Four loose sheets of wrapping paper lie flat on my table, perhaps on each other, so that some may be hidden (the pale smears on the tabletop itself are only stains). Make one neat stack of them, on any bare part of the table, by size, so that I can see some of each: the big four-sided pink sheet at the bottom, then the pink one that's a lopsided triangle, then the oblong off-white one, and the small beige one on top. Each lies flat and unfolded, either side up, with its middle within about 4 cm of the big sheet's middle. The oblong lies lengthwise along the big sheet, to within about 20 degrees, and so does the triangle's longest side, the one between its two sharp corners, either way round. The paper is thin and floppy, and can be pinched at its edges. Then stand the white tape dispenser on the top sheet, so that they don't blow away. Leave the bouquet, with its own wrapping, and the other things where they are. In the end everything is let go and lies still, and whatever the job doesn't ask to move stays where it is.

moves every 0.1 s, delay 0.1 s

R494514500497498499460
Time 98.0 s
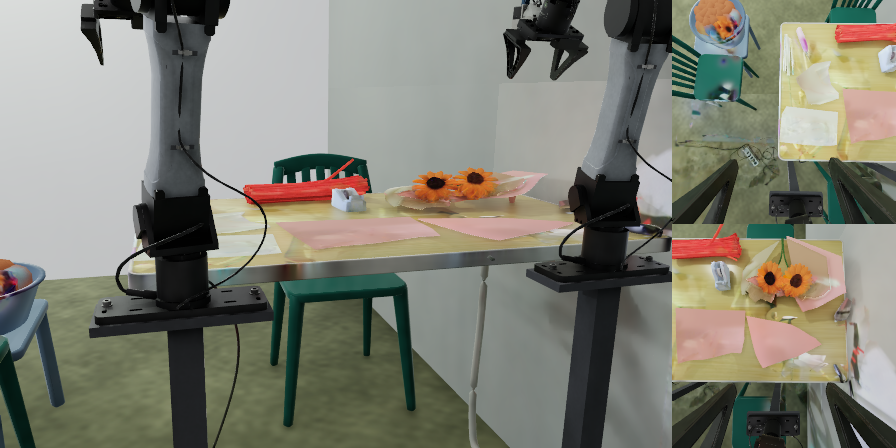C513 R592493533486588546596501528092 L421491484485586549595500530092

R487527501494497498460
R483538501492496497461
R487529501494498498479
R488530502494498498490
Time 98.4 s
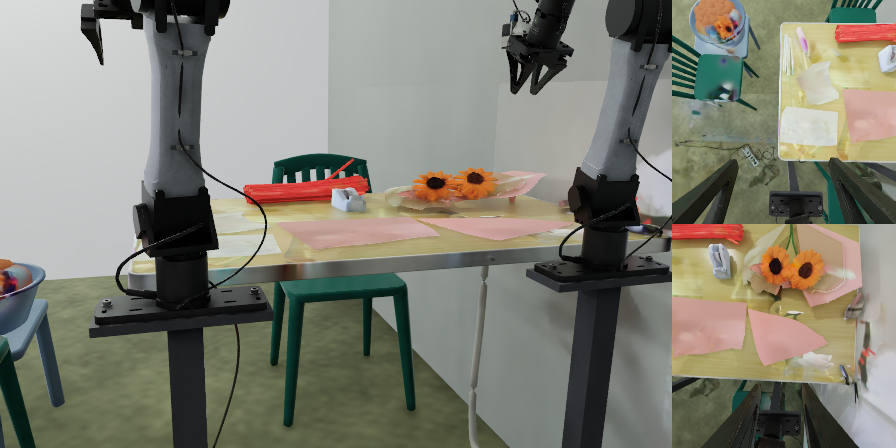C513 R588502533486591539595501532037 L421491484485586549595500530092

R486532503494498498500
R483539502492497497500
R487531501493498497500
R487531501494498497500
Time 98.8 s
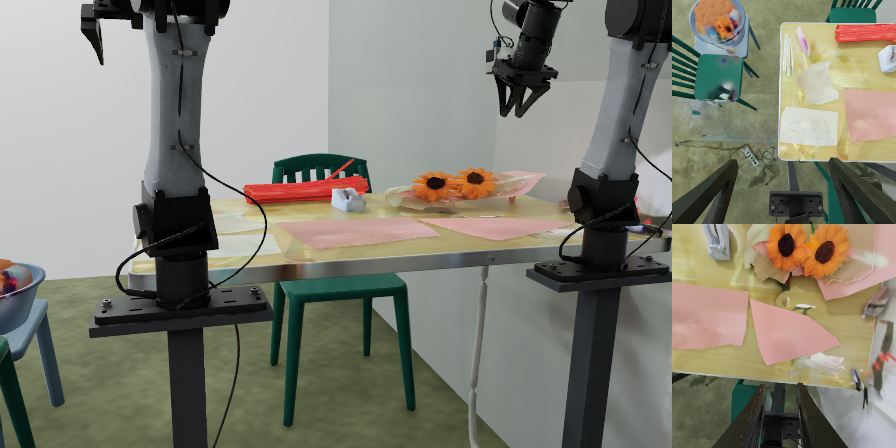C513 R583513533486594531593501537033 L421491484485586549595500530092

R486533502494498497500
R483540502492497496500
R488532501493499497500
R488531501494499497500
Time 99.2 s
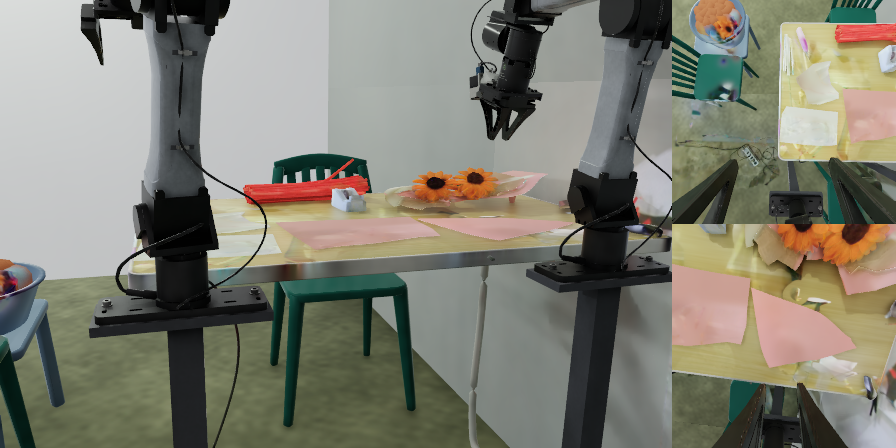C513 R578524533489597523591501541033 L421491484485586549595500530092

R486532501494498497500
R483540501492497496500
R487533500493498496500
R487532500494498496500
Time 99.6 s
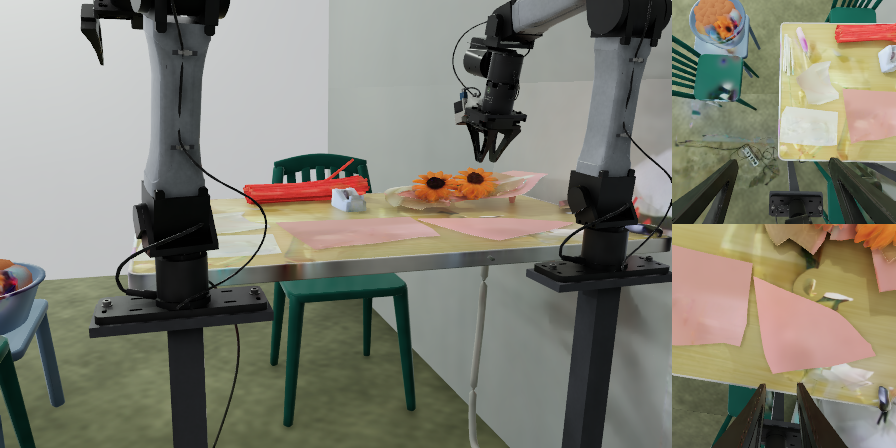C513 R573535534491598515589501545033 L421491484485586549595500530092

R485533501494497496500
R484538500493497496500
R488533499493498496500
R487525499495498496500
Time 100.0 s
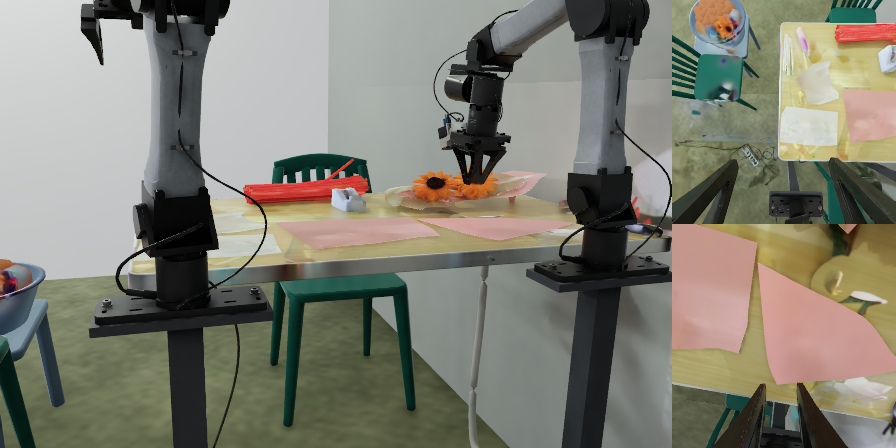C513 R567546534495600507587501549033 L421491484485586549595500530092

R486519501496499497500
R485517502497499497500
R486513505498499498500
R486507508
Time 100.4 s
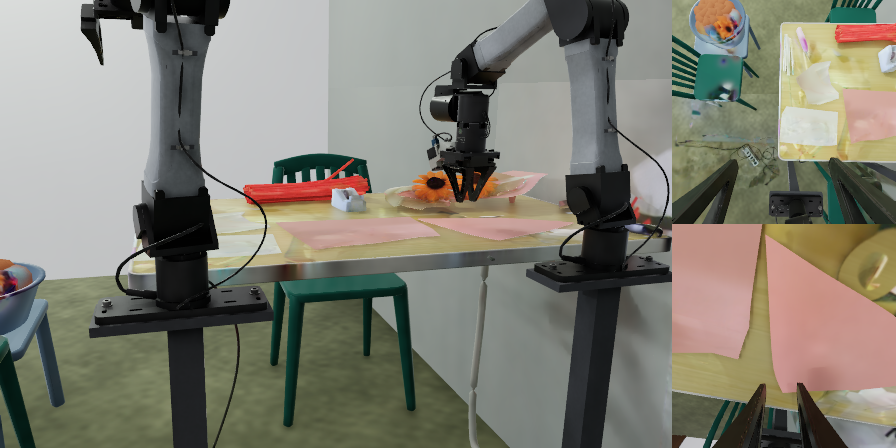C513 R564553532499600499586501551033 L421491484485586549595500530092

R488504509
R489503508501500500500
R490503508
R489504507500500500500
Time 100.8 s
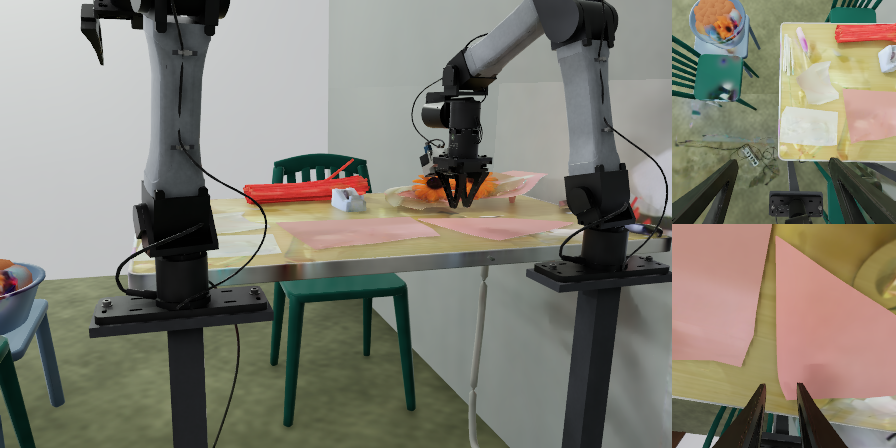C513 R561556533500600498585501552033 L421491484485586549595500530092

R490504506
R491502506501500500500
R493500506
R494498506
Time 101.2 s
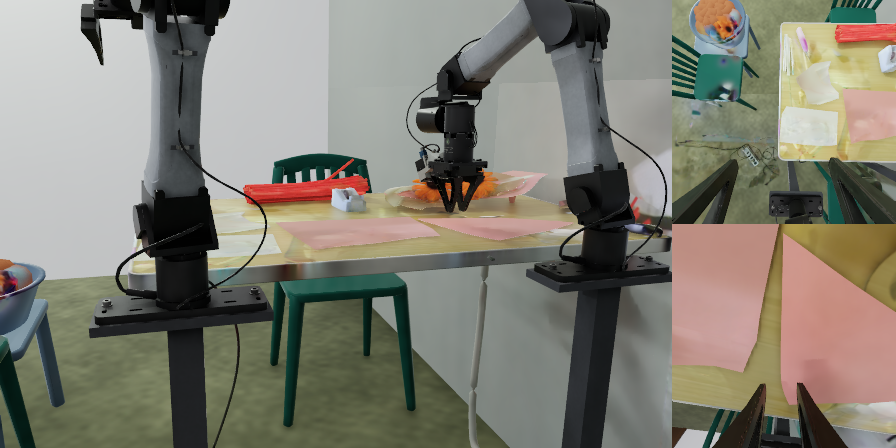C513 R560558533501600496585501553033 L421491484485586549595500530092

R495498506
R495498506
R496498505
R498499503
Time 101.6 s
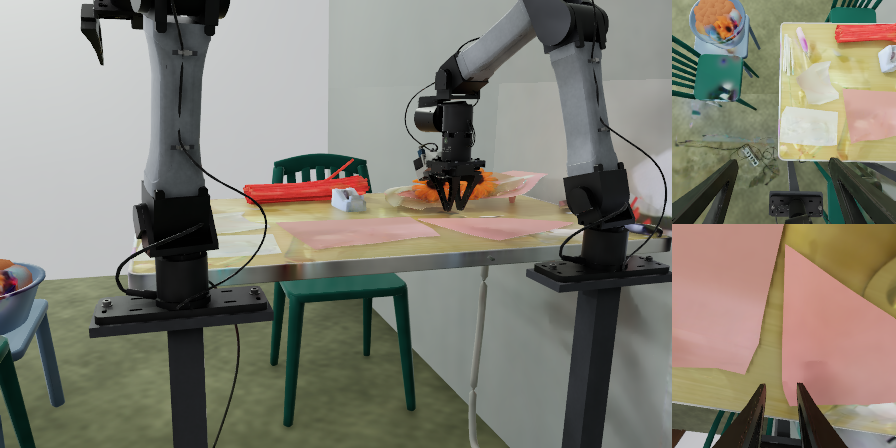C513 R559557534501600497585501553033 L421491484485586549595500530092

hold
hold
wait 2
R500503500
R500506501
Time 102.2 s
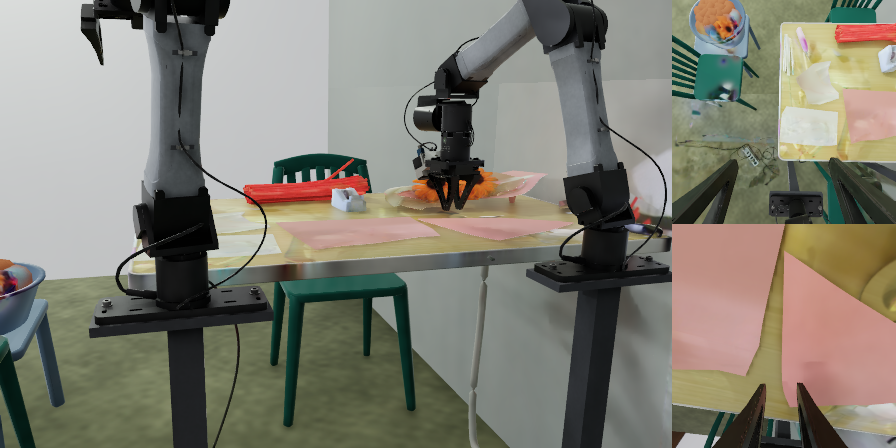C513 R558557534500600498585501553033 L421491484485586549595500530092

R501509500
R502511498
R503512496
R504514494498501498500
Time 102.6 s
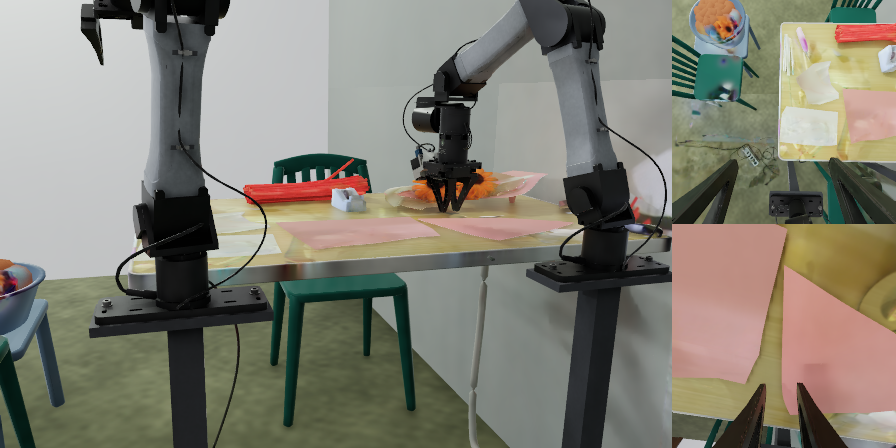C513 R557559536499600500585501553033 L421491484485586549595500530092

R506515493497501498500
R506516492496501498500
R506515492497500498500
R506515492497500498500
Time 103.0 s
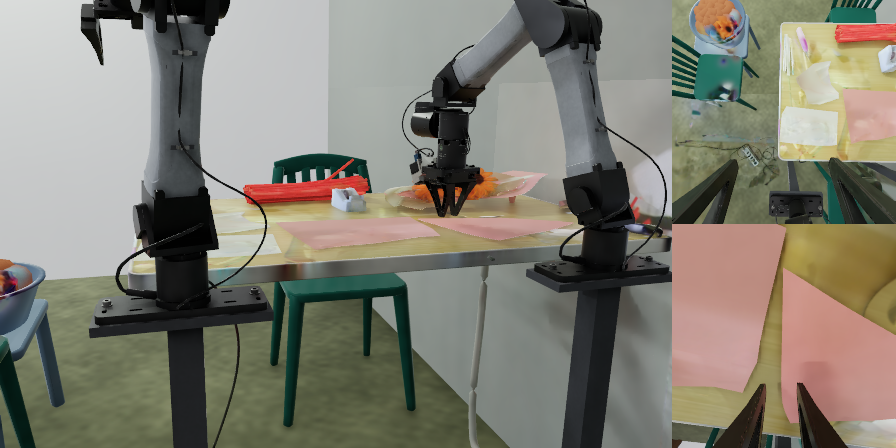C513 R557561537499600501585500552032 L421491484485586549595500530092

R507515491497500498500
R506516491497500498500
R507516491497500498500
R506515491497500498500
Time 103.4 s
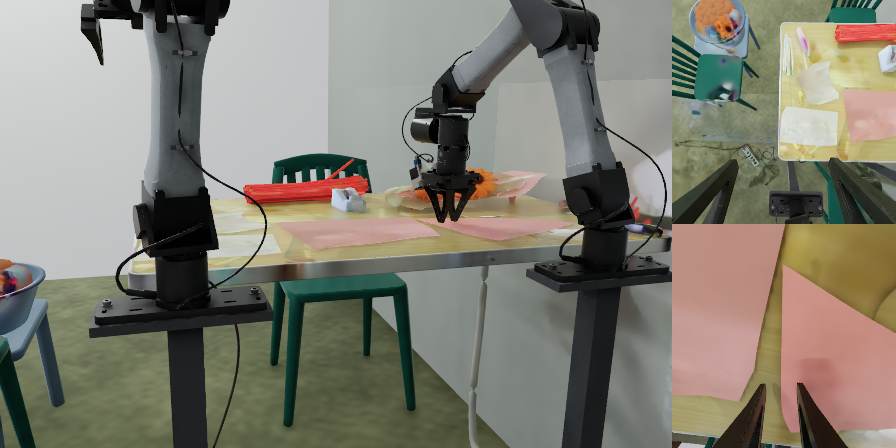C513 R557564537499600501585500552032 L421491484485586549595500530092

R506515491496500498500
R506515491497501498500
R506512491497500498500
R507509491497500498500
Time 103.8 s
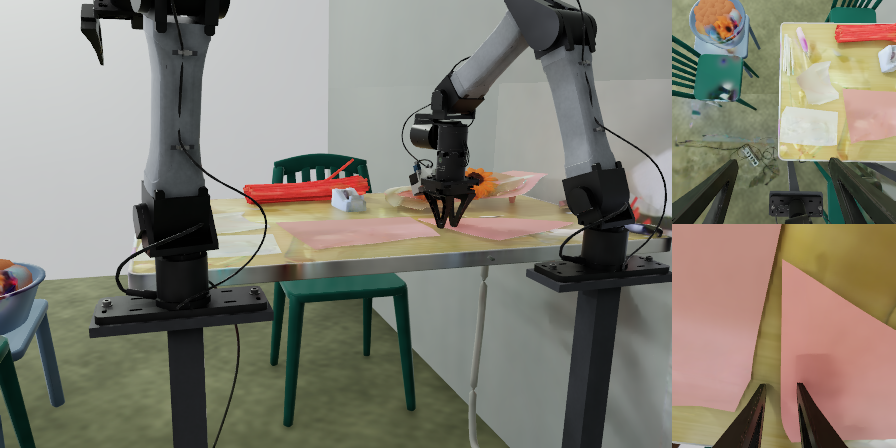C513 R557567537499600501585500552032 L421491484485586549595500530092

R500500500500500500500
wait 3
R500500500500500500467
R500500500500500500467
R500501498499500501490
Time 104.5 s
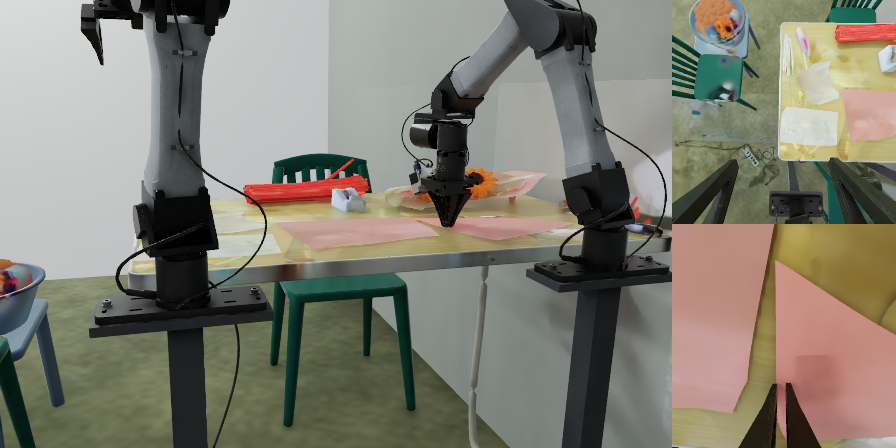C513 R557567538500600502585499552009 L421491484485586549595500530092

R501502497499500500492
R501502497499500500492
R501502497499500500492
R501502497
R501502497
R501502497
R501501497
R501501498
R501501498
R501501498
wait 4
R497489497497499499492
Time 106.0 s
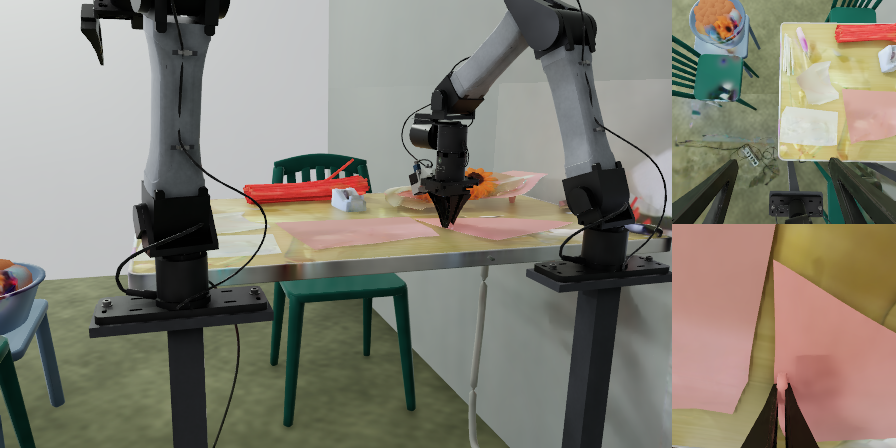C513 R557567538500600502585499552008 L421491484485586549595500530092

R493478496495499499492
R478462496497496500492
R461450502502494502492
R453444501505492503492
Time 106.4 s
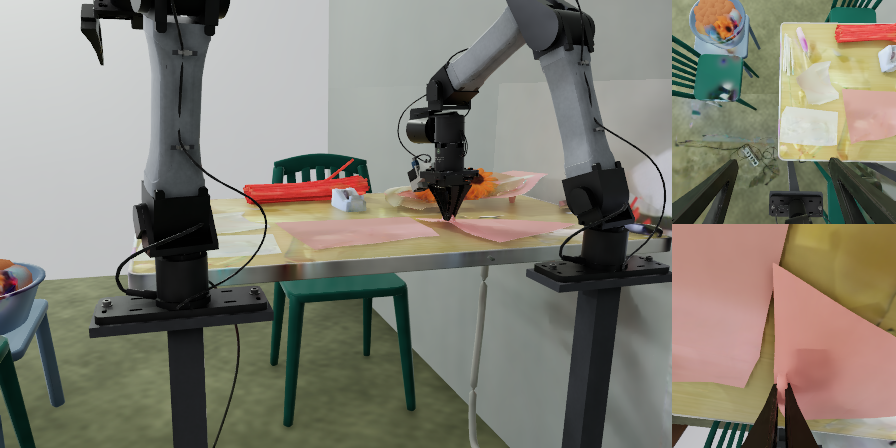C513 R555560533503600494584500554008 L421491484485586549595500530092

R453444499505492503492
R455445499504491503492
R455446499504491503492
R452452497504489503492
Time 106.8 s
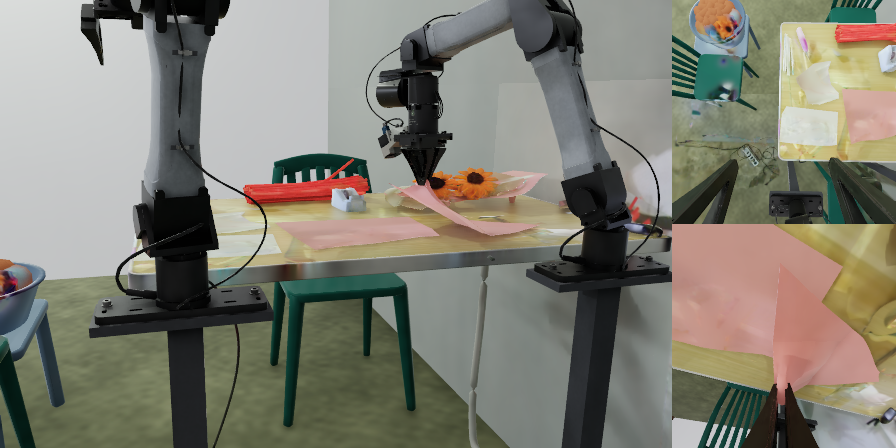C513 R541543530504600495577500564008 L421491484485586549595500530092

R449458494504488503492
R450480493503488503492
R454498493503489503492
R459509492502489502492
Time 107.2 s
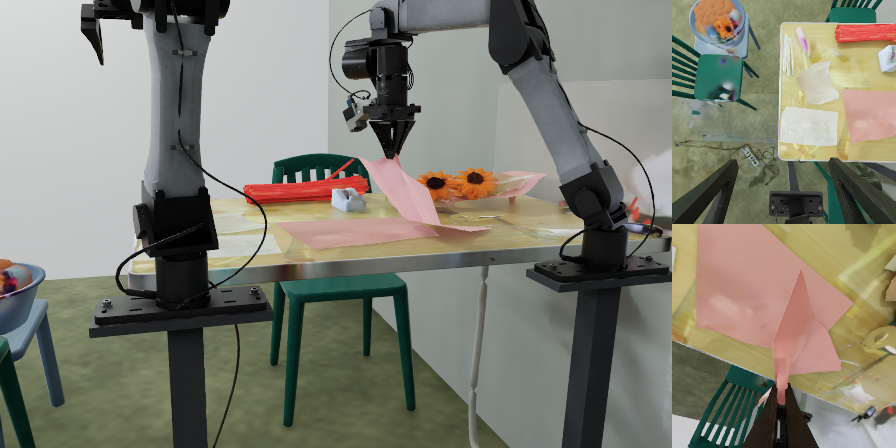C513 R525532527502600497567501574008 L421491484485586549595500530092

R461512491502490501492
R460511490502490502492
R461511490502491502492
R462514491502493502492
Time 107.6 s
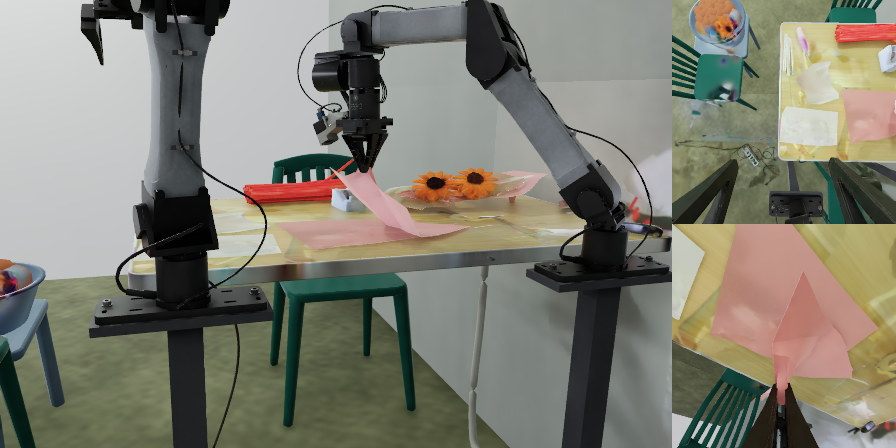C513 R512538522503600497559501581008 L421491484485586549595500530092

R464517491502495502492
R465519491502497502492
R468523492
R469526494502500502492
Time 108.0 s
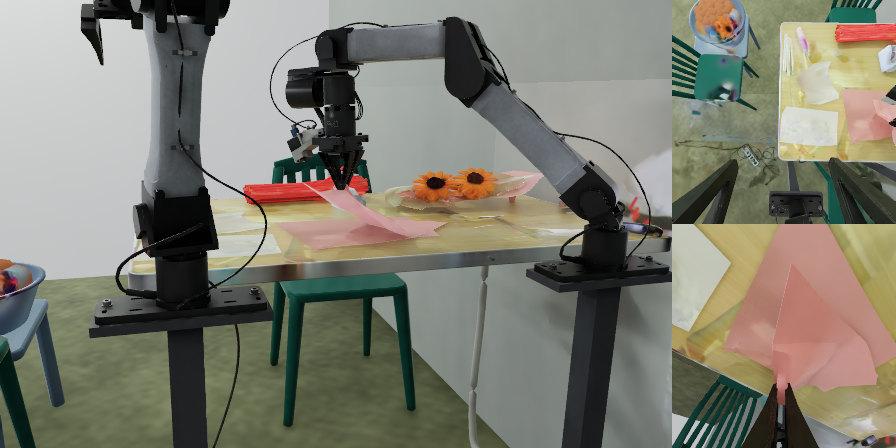C513 R502547518504600496554501584008 L421491484485586549595500530092

R472525496502501503492
R479517499502501503492
R483513500502501503492
R486511502502501503492
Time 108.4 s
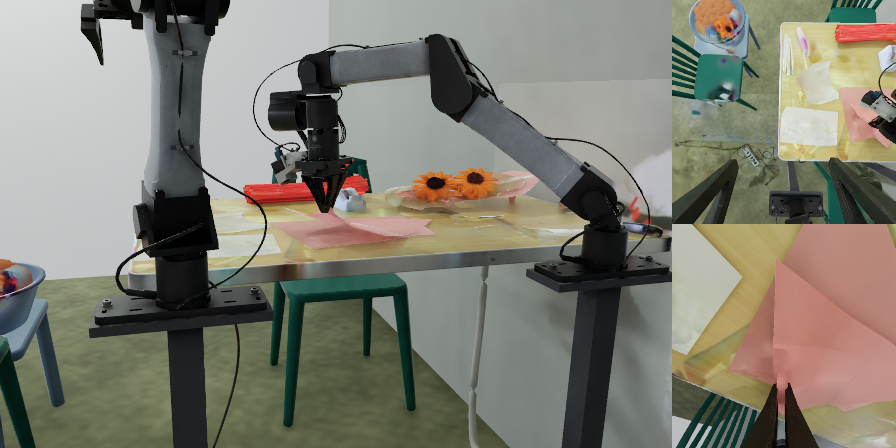C513 R495556515505600496553501585008 L421491484485586549595500530092

R486513501502501503492
R489514500
R492513498
R494513499
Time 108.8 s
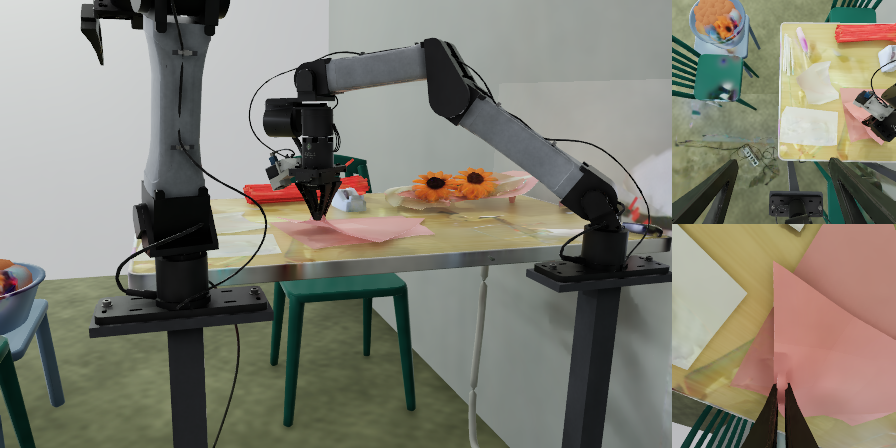C513 R492560515502600497554501584008 L421491484485586549595500530092

R494512499
R494511500
R493510499
R493510499
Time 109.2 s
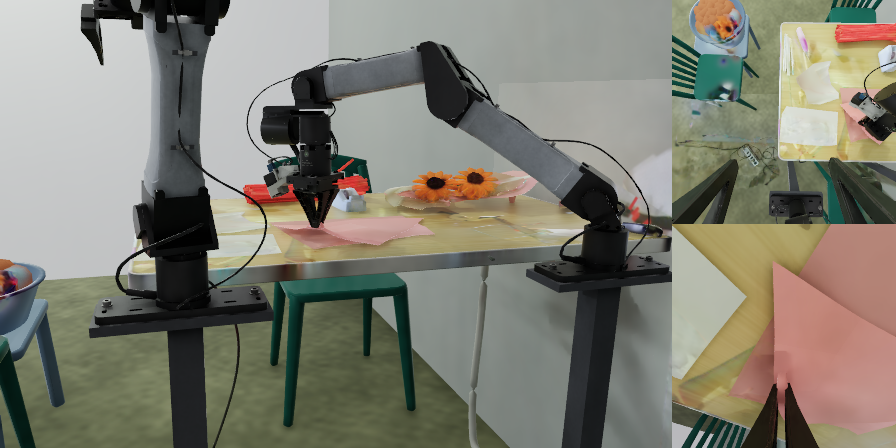C513 R491563515502600497554501584008 L421491484485586549595500530092

R494507500
R495503501
R496501502
R496501502
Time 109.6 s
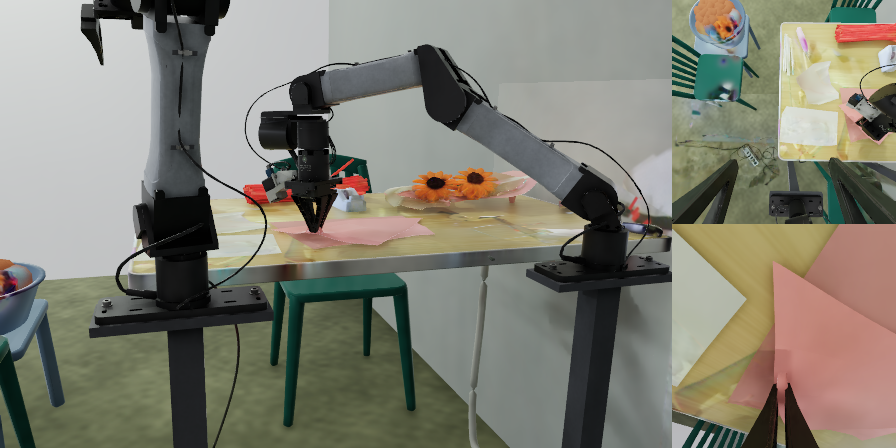C513 R491565514503600497554501584008 L421491484485586549595500530092

R496501501
R496501502
R496501501
R497501501
R497499501
R498497502
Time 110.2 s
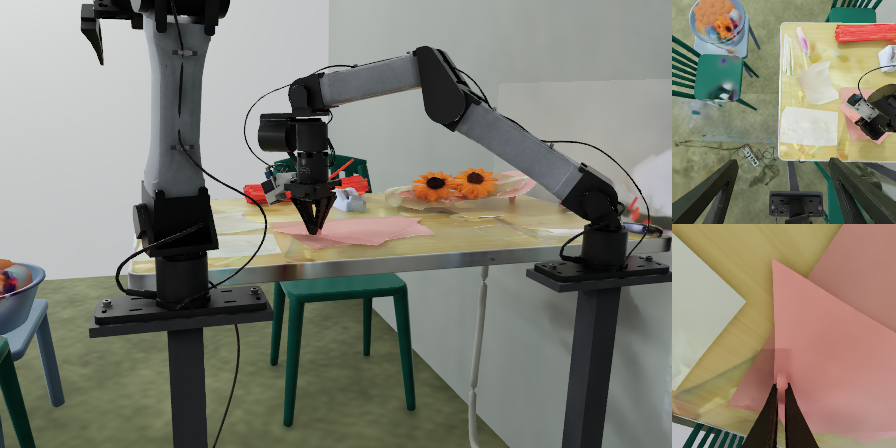C513 R490566514503600497554501584008 L421491484485586549595500530092

R498497502
R498498502
R499499501
hold
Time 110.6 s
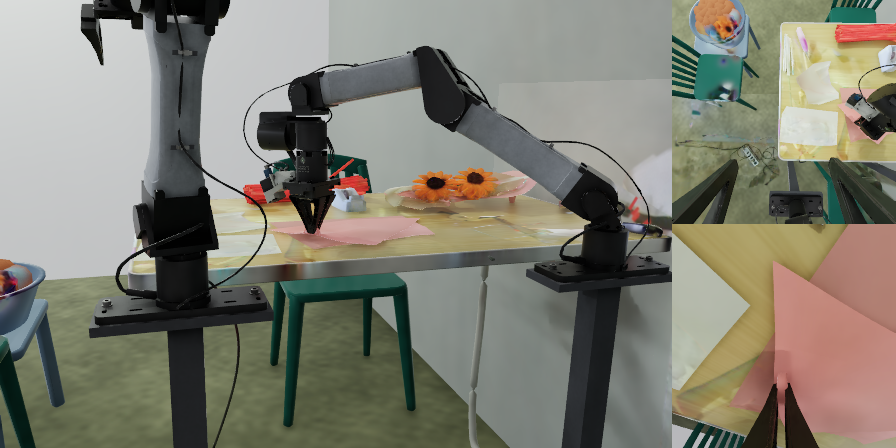C513 R490565515502600497554501584008 L421491484485586549595500530092

hold
R498490499500501500524
R496480497500502500524
R494475496499509503517
R492476496499516507500
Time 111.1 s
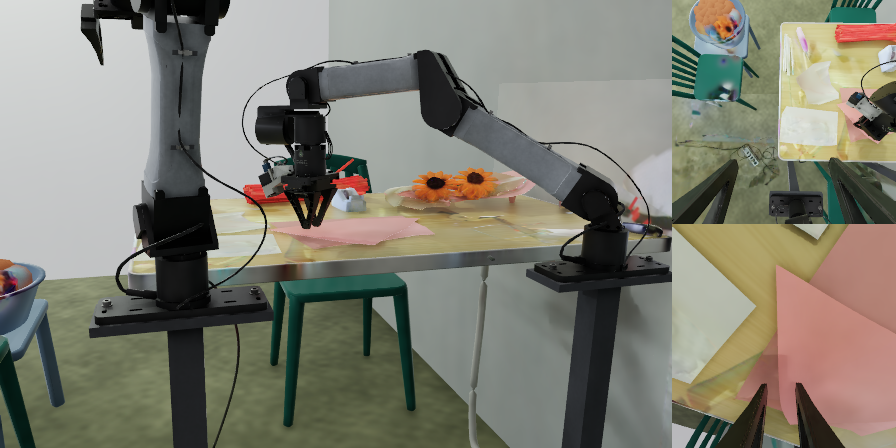C513 R488561514501600498555501583030 L421491484485586549595500530092

R492480493496521506500
R490476489494524506500
R483474487494525510500
R480486484494525511500
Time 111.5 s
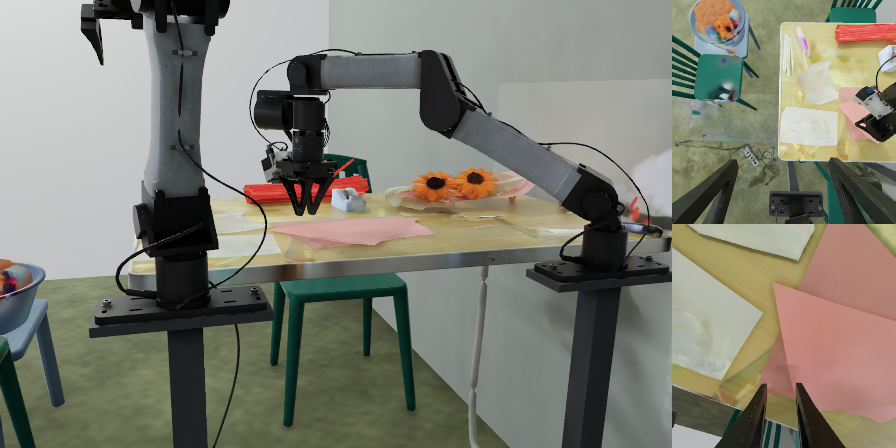C513 R485556513495600497570506571030 L421491484485586549595500530092

R483495481492525506500
R486485479492526504500
R482483484494525506500
R484498486494523505500
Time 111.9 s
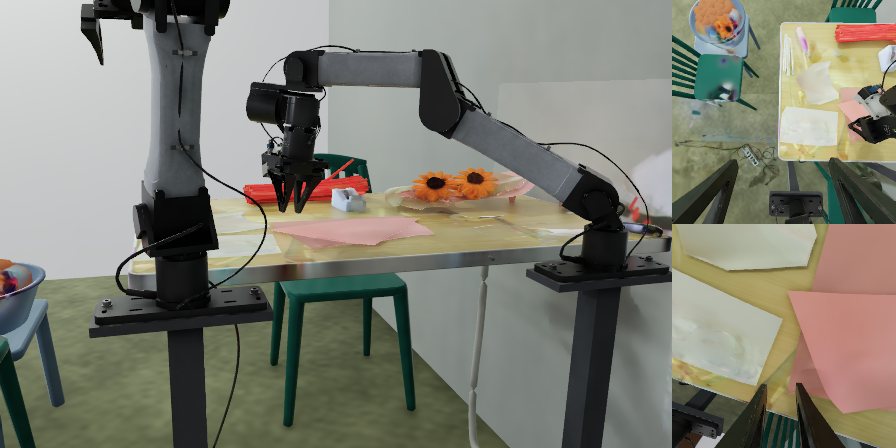C513 R478553509486599495584515552030 L421491484485586549595500530092

R489508488494520502500
R497506491494514500500
R497499493496512501500
R498501495497510501500
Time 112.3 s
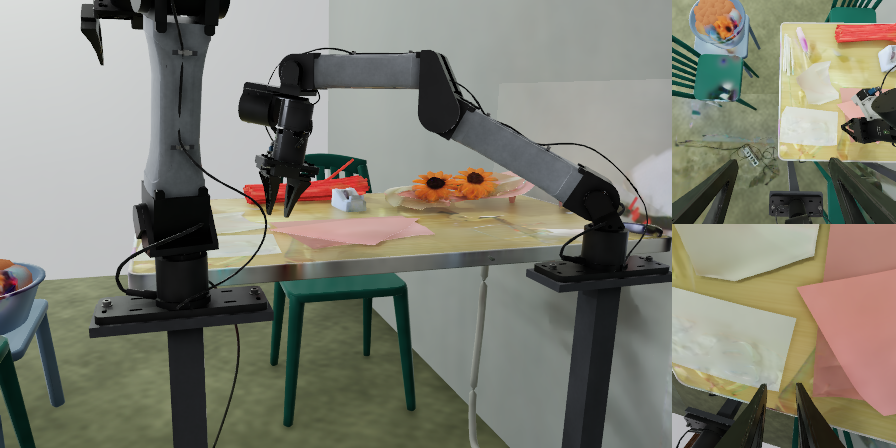C513 R474556506482598495591519536030 L421491484485586549595500530092

R498501494497510500500
R498499493497510500500
R496497494497510501500
R496498495498508501500
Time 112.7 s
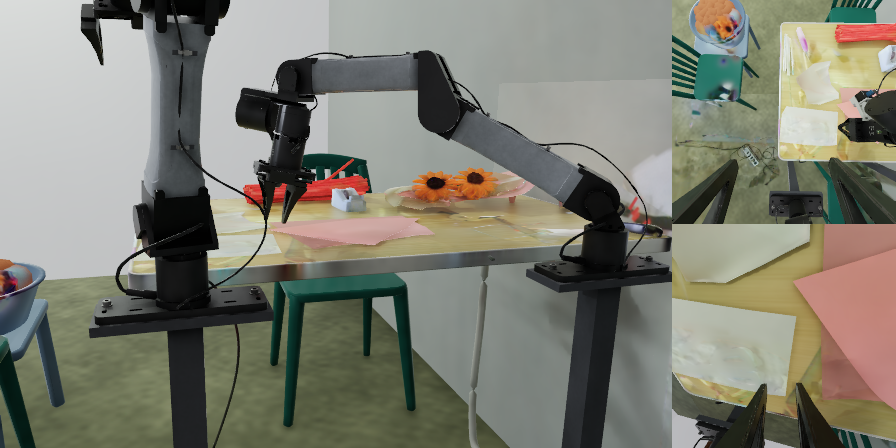C513 R473558504482598494595519526030 L421491484485586549595500530092

R497498497498506501500
R498498499499503501500
R499498500
R499498500
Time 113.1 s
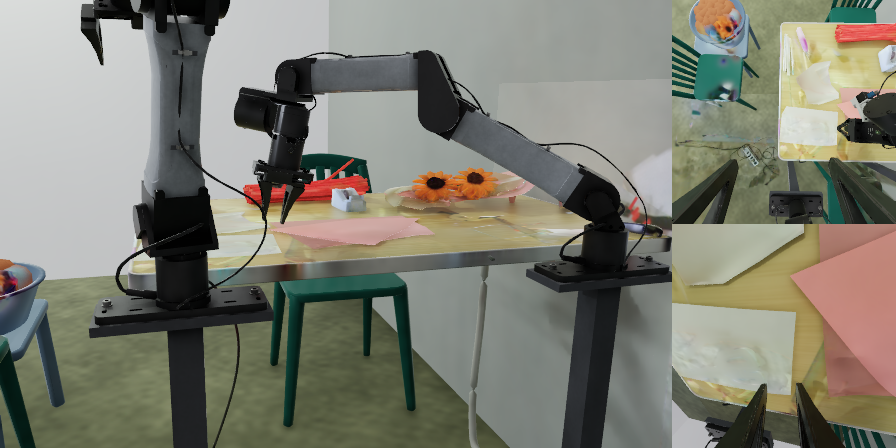C513 R472558503481598494596520520030 L421491484485586549595500530092

R499498500
hold
hold
hold
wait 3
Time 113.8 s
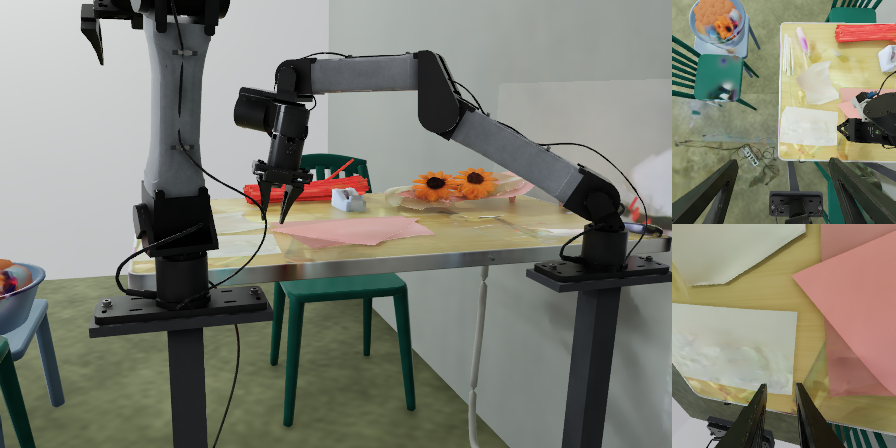C513 R472558503481598494596520520030 L421491484485586549595500530092

hold
R501507499
R500514498
R505516496500499499500
R504506496
R503496497
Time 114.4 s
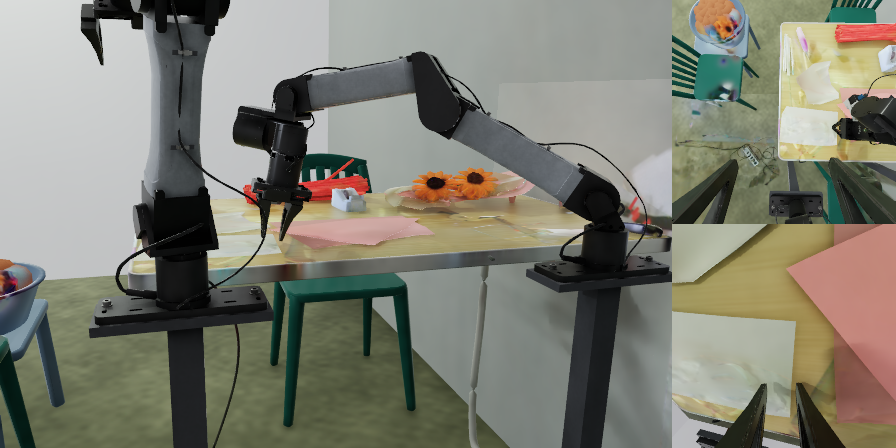C513 R472566503481598494596520520031 L421491484485586549595500530092

R502495497
R502498497
R502501497
R503504496
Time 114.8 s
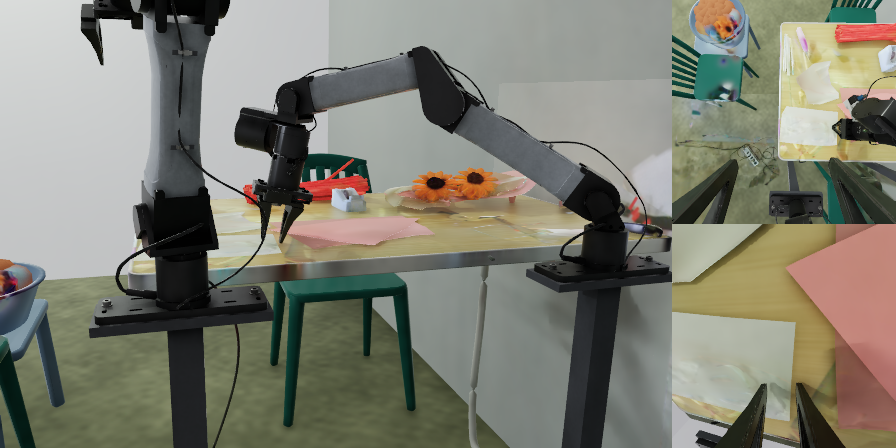C513 R472566503479598494596521520031 L421491484485586549595500530092

R504506496
R504506496
R504506496499498498500
R504506496499498497500
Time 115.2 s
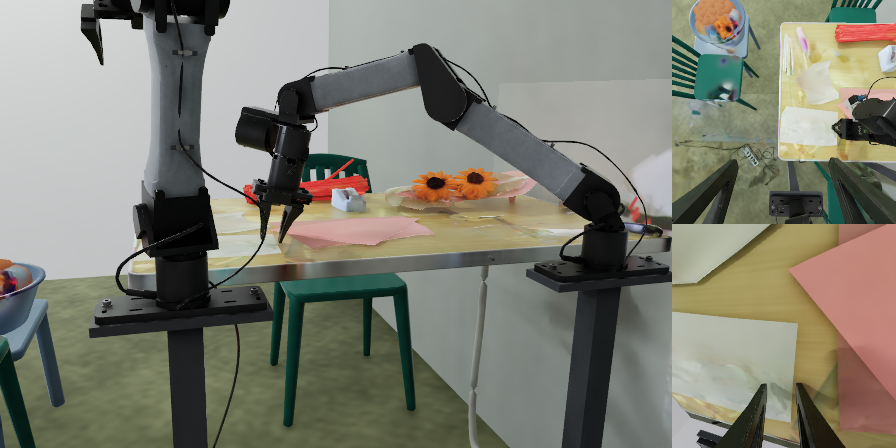C513 R471566503478597495595523520031 L421491484485586549595500530092

R504506496
R504506496
R503506497
R503506497
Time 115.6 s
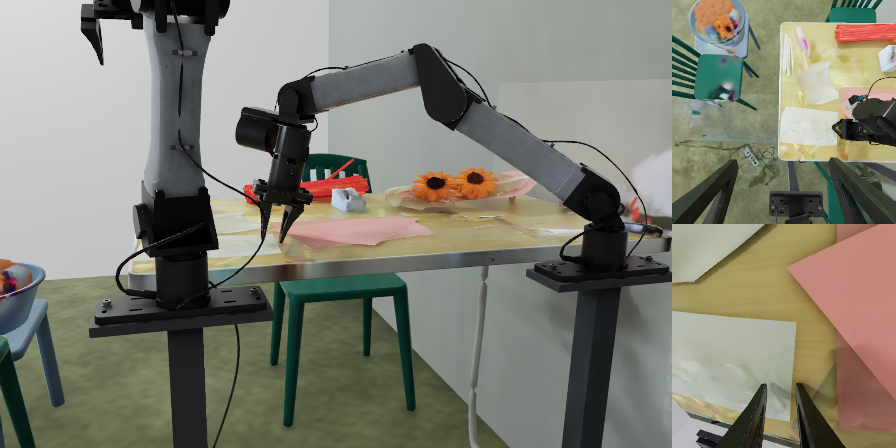C513 R472566503478598495595522520031 L421491484485586549595500530092

R503506497
R502505497
R501505498
R501505498
R501505499500500499469
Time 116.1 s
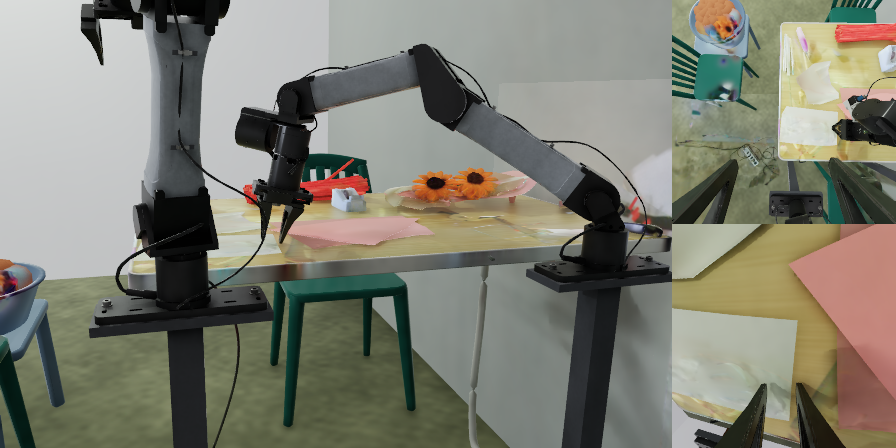C513 R472566503479598494595522521031 L421491484485586549595500530092

R502505499500500499469
R501503499500500500490
R502503500500500500492
R502503500500501500492
